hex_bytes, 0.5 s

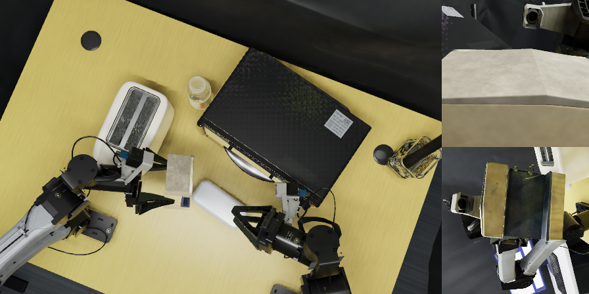R 36 887 -63, -88 24 41, 9 93 -36, 62. L -109 934 4, 99 12 -9, -2 -47 -88, 83. Camera 1216, 0 100 9, 100 0 0

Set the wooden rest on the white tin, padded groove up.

7F17CC7C388E8568D56017548E28E97588307FC8C1
